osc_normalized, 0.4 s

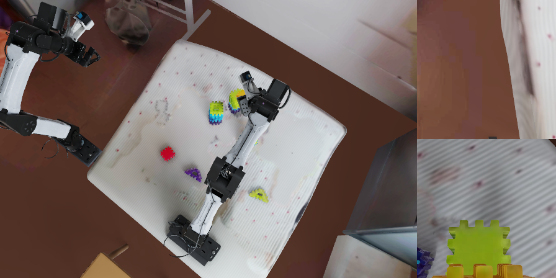R 514 -162 187, 31 62 -72, 89 -45 0, 51. L 274 352 315, 48 0 -88, 0 -100 0, 94. Camera 30 -353 1234, 25 18 -95, 60 -80 0

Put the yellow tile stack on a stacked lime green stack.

[0.022, 0.045, -0.020, 0.000, -0.004, -0.004, 0.31, 0.000, 0.000, 0.000, 0.000, 0.000, 0.000, -1.00]
